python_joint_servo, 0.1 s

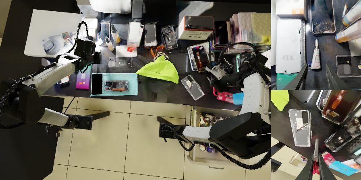R joints -31 102 77 -64 -5 -71, 289 -467 100, 6 6 -100, 65 -76 -1, 13. L joints -16 105 63 -19 -8 -15, 415 219 52, 49 1 -87, 2 -100 0, 43. Camera 134 -83 759, 13 6 -99, 9 -99 -4
right.servo_j([-0.536, 1.783, 1.349, -1.117, -0.080, -1.236])
right.gripper.move(0.013)
left.servo_j([-0.279, 1.840, 1.095, -0.337, -0.147, -0.260])
left.gripper.move(0.043)

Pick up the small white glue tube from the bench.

right.servo_j([-0.605, 1.747, 1.279, -1.085, -0.081, -1.247])
right.gripper.move(0.000)
left.servo_j([-0.275, 1.872, 1.069, -0.283, -0.139, -0.250])
left.gripper.move(0.042)
